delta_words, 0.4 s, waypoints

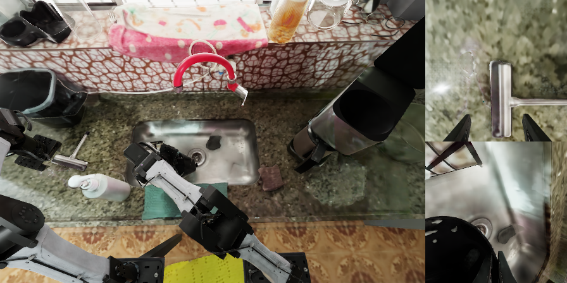R -149 664 235, 18 77 61, 35 -63 70, 9. L -585 600 188, -30 95 5, 26 3 97, 60. Camera 679, 1 92 39, 100 -1 0

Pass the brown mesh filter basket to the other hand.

R right 95 up 140 near 7 tipaway 14 cw 8 tipleft 2 close 9 L right 137 up 51 away 30 cw 23 tipright 1 open 15
